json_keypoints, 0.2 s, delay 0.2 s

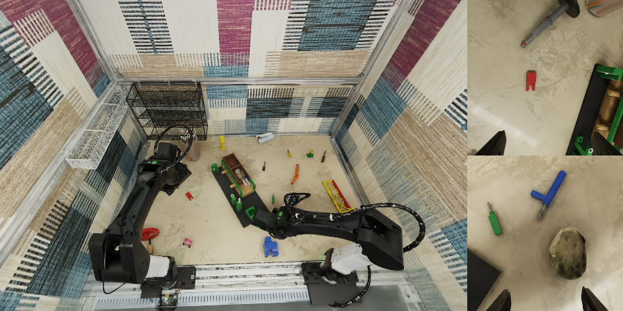R 197 -158 72, 53 -32 -79, -53 -85 -2, 62. L 324 274 187, 39 -4 -92, 64 -70 30, 75. Camera -111 61 889, 62 -2 -78, -3 -100 0
{"right": {"points": [134.1, -120.1, 166.2, 219.2, -123.9, 72.4, 175.7, -192.8, 71.1]}, "left": {"points": [276.6, 278.7, 297.7, 354.3, 240.8, 201.8, 293.0, 307.7, 173.0]}}

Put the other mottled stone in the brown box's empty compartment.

{"right": {"points": [124.2, -135.7, 157.5, 212.6, -143.2, 66.8, 168.0, -212.7, 66.6]}, "left": {"points": [276.7, 278.8, 297.7, 354.3, 240.9, 201.8, 293.2, 307.7, 173.0]}}
